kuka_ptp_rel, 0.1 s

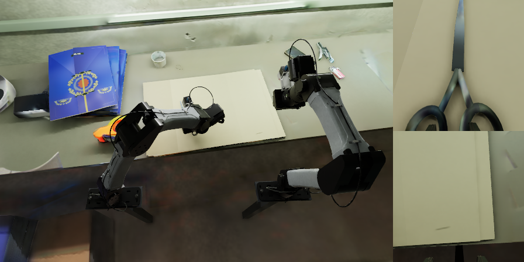R joints 4 73 71 -66 1 1, 282 -311 204, 39 2 -92, 5 -100 0, 34. L joints -57 125 86 -45 -39 -72, 319 36 27, 56 28 -78, 33 -94 -9, 25. Camera -189 24 902, 46 -2 -89, -4 -100 0

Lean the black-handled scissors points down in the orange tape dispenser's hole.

R: GRIP(33.4)
L: PTP_REL {A1 0.80, A2 -1.26, A3 1.04, A4 -5.09, A5 0.58, A6 -3.55}
L: GRIP(19.2)
